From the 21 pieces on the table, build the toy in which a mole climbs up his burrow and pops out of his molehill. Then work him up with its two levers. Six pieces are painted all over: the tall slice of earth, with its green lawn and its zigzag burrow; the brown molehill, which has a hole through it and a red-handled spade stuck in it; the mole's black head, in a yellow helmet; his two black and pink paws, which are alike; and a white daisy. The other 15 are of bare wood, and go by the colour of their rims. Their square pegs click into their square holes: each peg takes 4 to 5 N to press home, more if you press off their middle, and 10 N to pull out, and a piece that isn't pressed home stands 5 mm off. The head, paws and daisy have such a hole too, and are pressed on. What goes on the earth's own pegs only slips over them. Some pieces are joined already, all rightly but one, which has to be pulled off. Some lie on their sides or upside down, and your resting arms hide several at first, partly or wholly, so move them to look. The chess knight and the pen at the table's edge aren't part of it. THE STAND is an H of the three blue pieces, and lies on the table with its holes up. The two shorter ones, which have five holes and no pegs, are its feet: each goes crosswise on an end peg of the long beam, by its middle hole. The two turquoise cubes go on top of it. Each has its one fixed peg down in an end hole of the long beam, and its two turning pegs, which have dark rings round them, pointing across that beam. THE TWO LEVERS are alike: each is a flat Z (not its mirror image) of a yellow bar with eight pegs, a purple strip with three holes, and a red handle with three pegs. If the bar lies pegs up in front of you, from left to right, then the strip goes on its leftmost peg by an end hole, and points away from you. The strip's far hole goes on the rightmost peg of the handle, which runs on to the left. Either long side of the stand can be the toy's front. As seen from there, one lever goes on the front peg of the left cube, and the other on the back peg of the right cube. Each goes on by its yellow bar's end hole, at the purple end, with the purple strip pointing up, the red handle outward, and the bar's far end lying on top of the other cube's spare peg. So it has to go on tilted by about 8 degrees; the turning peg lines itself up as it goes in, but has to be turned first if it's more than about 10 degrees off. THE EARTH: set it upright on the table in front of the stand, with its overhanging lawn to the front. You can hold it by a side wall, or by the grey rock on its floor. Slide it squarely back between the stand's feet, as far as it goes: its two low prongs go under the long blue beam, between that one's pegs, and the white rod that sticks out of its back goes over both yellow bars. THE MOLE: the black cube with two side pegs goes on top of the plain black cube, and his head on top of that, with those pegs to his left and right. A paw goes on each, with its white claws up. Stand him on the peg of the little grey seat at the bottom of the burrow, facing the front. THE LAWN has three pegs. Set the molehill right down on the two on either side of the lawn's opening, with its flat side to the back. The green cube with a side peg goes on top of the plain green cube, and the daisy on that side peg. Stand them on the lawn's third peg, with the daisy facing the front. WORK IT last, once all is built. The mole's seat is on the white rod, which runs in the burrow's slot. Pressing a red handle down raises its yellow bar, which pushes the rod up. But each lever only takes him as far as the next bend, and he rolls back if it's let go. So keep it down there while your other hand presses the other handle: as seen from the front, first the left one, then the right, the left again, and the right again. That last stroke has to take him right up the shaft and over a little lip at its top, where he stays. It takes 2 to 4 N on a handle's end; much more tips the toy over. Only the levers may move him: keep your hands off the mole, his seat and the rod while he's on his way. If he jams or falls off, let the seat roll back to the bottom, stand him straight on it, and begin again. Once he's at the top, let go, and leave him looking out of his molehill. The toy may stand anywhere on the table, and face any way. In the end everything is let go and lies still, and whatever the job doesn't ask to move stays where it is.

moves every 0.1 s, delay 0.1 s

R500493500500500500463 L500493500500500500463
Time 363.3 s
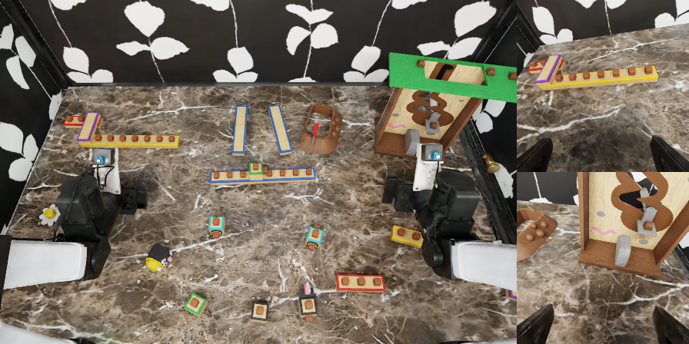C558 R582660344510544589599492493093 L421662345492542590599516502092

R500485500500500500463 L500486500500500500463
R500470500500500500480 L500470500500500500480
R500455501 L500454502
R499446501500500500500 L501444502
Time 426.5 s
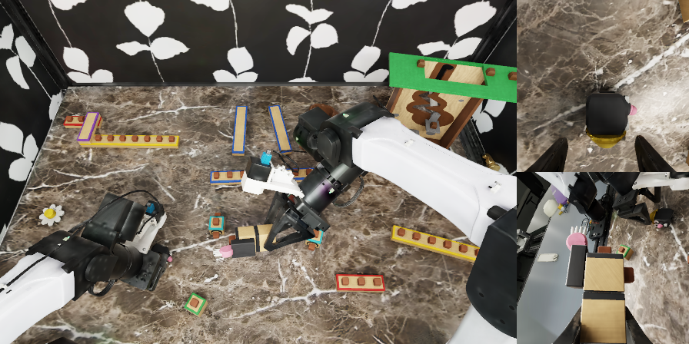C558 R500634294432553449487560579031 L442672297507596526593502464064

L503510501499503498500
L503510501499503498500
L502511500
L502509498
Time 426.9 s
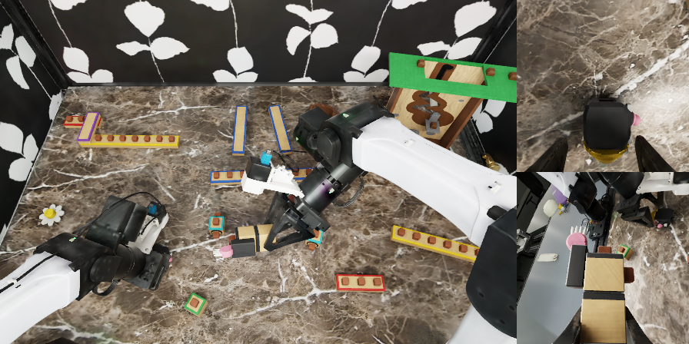C558 R500634294432553449487560579031 L442675298508596527593502464064

L502507498
L502506498
L502505498
L501505497
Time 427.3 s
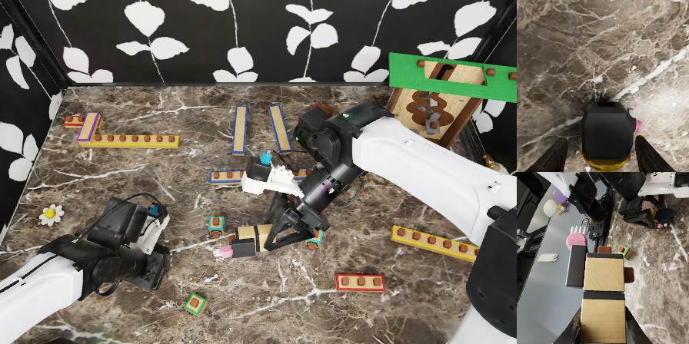C558 R500634294432553449487560579031 L442677298509596527593502464064

L501504496
L501504496
L501504495498502500500
L501503495498502500500
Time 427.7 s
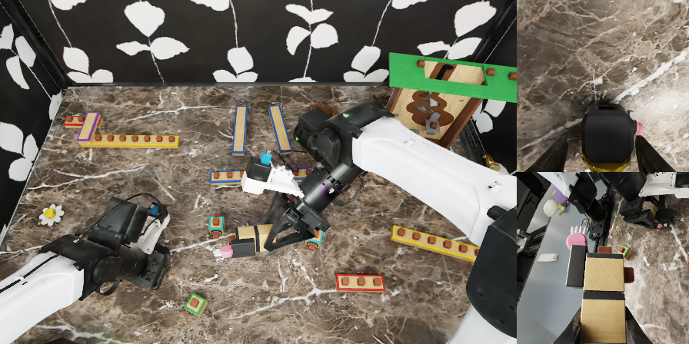C558 R500634294432553449487560579031 L442677298509596527593502464064

L501503495498502500500
L501503495498502500500
L501503495498502500500
L501503495498502500500
L500503495498502500500
L500503495498502500500
L500503496
L501503496
L501503496
L500503496
L500502497
L500502497
L501502497
L501502497
L501502497
L501502497
L500502497
R504497502503500501490 L500502497498502500460
R509495505506500502490 L500502497498502500460
R519493509512500504490 L501502497498502500460
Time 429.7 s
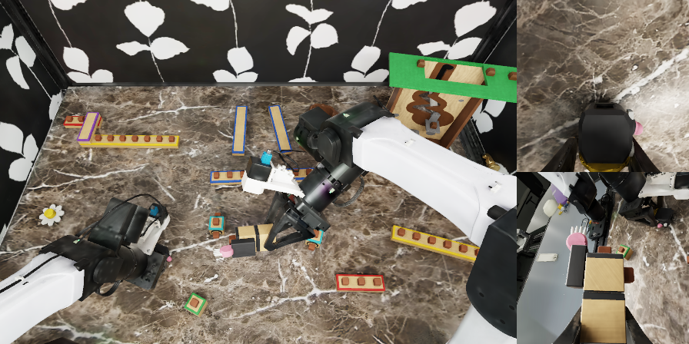C558 R501634295432553450487559580031 L442677298509596527593502464043

R527491510517499505490 L501502497499502499462
R536494508521498506490 L501502497498502499462
R541499505523497506490 L501502497498502499462
R544509501524497506490 L501493496
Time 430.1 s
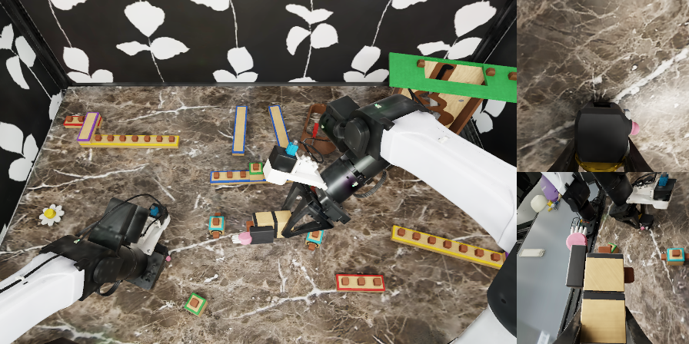C558 R509631300427556460486544588031 L442677298509596527593502464039

R543515500525496506490 L501485497
R529513499519496504490 L501484497
R526515500521495505490 L508472497497502497490
R527520500523495506490 L513464495495503495490
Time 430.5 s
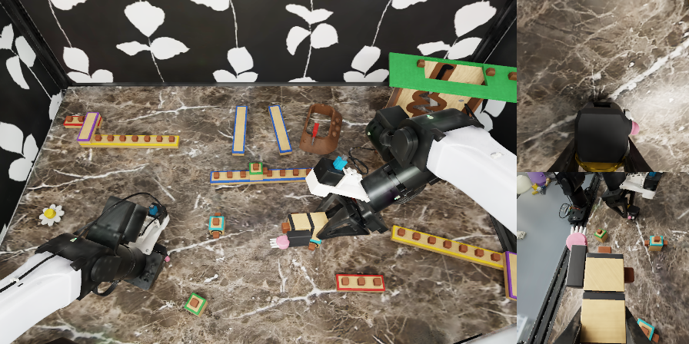C558 R522634300424559472484526595031 L442675298509596526593501463039

R522518497518496504490 L512469494495503495490
R522519499520497505490 L522475489490505491490
R520522500523496506490 L532484481484506488490
R515520497518496505490 L529488482486506489490
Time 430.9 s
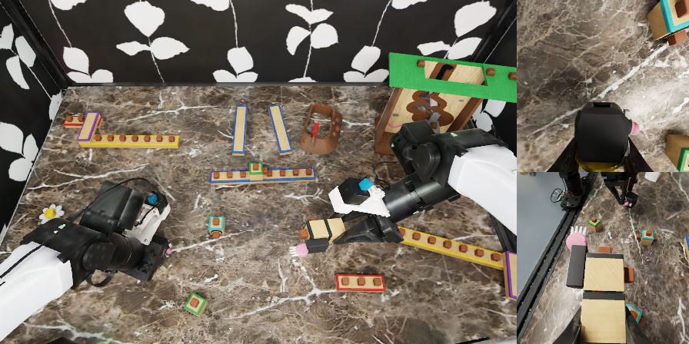C558 R530640299422559481482508598031 L446666298515596522592495461039

R512521500520497506490 L534486483485506487490
R508522501523497507490 L538485481483506485490
R505518499519497506490 L533486485486505487490
R499516502520498507490 L536484484485505485490
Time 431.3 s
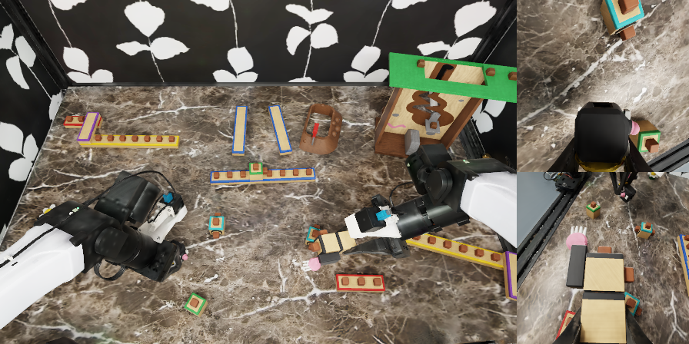C558 R535648298420559489480491597031 L456664295526596508588480457039

R493515505522498508490 L538482482483505484490
R493513502517499508490 L532484485486505486490
R490509504515499507490 L536483485485506485490
R487506507515499508490 L539481482483506484490
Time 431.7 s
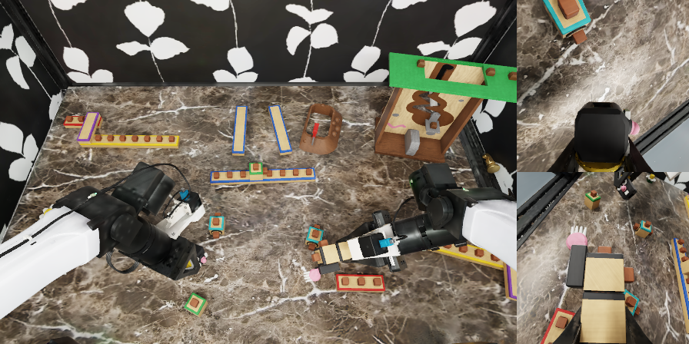C558 R535654297418557497479474594031 L465661292538592495583464457039

R489503505511499507490 L534482486486505486490
R488502503508499506490 L536481484484505485490
R488500504507500506490 L538479482483506483490
R489500500504500505490 L533481485485505486490
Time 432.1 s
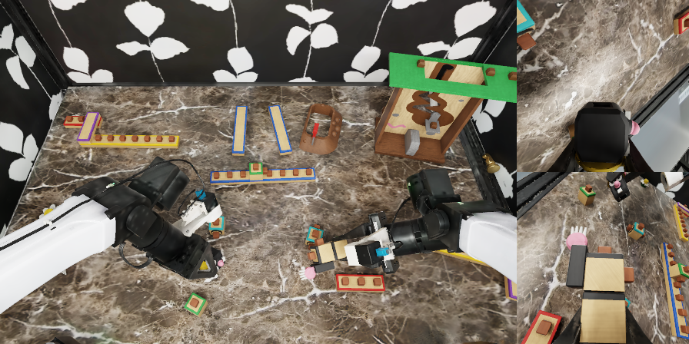C558 R534656299416555503479463590031 L475658289548586482575449458039

R491499499503500505490 L536480484484506484490
R493497500502500504490 L539477483482506483490
R494498499501500504490 L532480485485505486490
R494499497500500504490 L535478484484505485490
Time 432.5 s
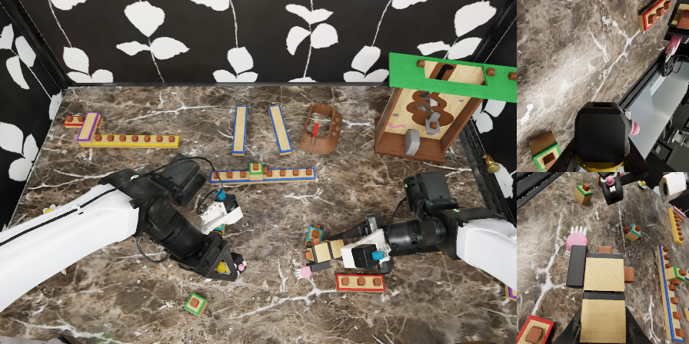C558 R532657300416554506480459589031 L485655286557576468566435462039

R495498496499500504490 L536477484483505484490
R495498495499499504490 L532479488486505485490
R495497496499499504490 L532482492488504487490
R495498496499499503490 L530484496491502490490
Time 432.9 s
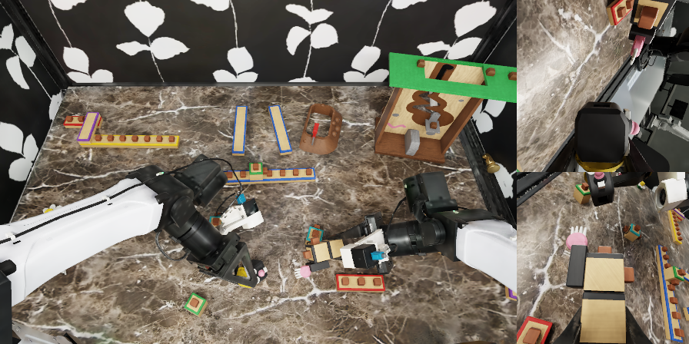C558 R532657300416553506480458589031 L494652282562565457557424468039

R495498496499499503490 L531486498492502491490
R495498496499499503490 L526488499493502492490
R496498496499499503490 L521490501495501494490
R496498496499499503490 L518491502496501495490
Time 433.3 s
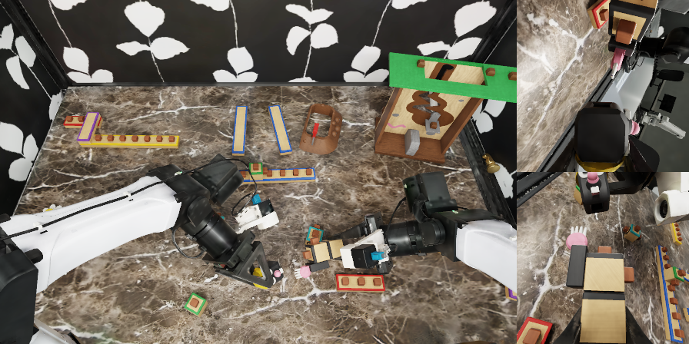C558 R532657300415553506480458589031 L500651282564559452553420471039

R496498496499499503490 L517491501497501495490
R496498496499499503490 L516492501497501496490
R496498496499499503490 L515493500497501496490
R496498496 L512492500497501496490
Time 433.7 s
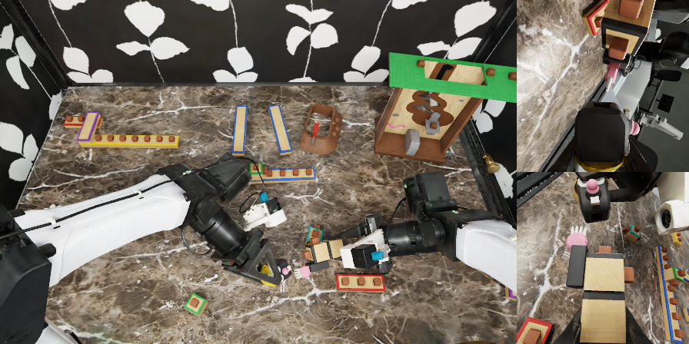C558 R532657300415553506480458589031 L504651283565559452552419472039

R497499497 L512492500497501496490
R498499499 L513492500497501496490
L512492500497501496490
L509492499497501496490
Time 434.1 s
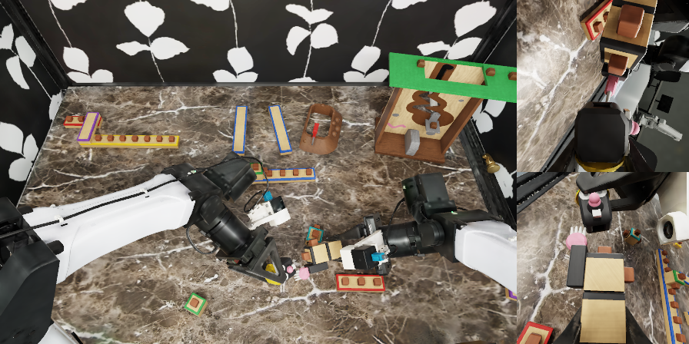C558 R531657299414551505480458589031 L506651283565558452552419472039

L509492499498501496490
L509492499498502496490
L509492499498502496490
L509492499499502496490
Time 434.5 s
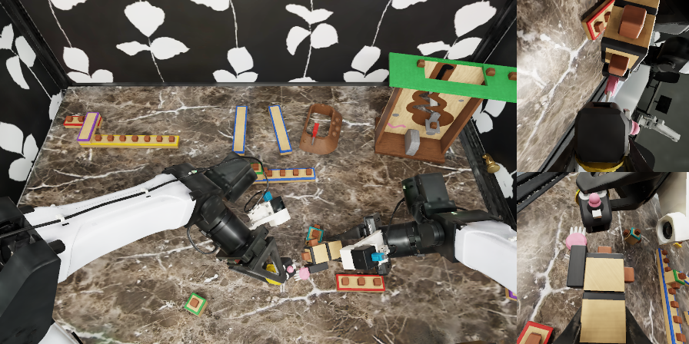C558 R531657299414552505480458589031 L506652283565558452553419474039

L509492499499502495490
L509492499499502495490
L509492499499502495490
L509492499499502495490
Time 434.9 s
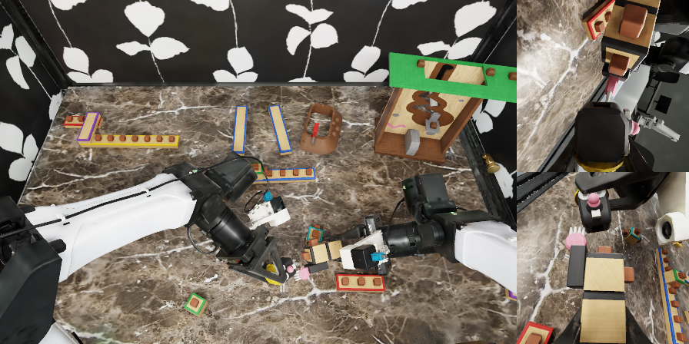C558 R531657299414552505480459589031 L506652283565558451553419474039

L509492499499502495490
L508492499499502495490
L507493499500502496490
L503496498
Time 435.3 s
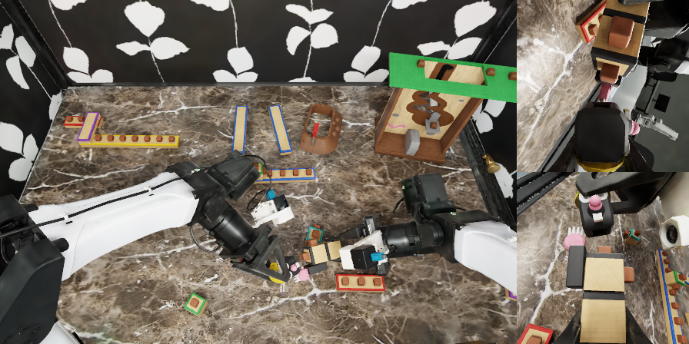C558 R530657299414551504480459589031 L508650284567556451550418473039

R502502501 L498499497
R503502501 L497500496
R503502501 L497501497
R503502501 L497501496
R502502501 L497501496
R502502501 L497501497
R502502501 L496501496
R502502501 L496501496
R502502501 L496501496
R502502501 L496501496
R502502501 L496501496
R501502500 L496501496
R501502500 L497501497
R501502500 L497501497
R502502501 L497501497
R502502501 L497501498
R502502501 L497501498
R501502501 L497501497
R501502500 L497501498
R501502500 L497501498
R502502501 L497501498
R502503501 L497501498
R501502501 L497501498
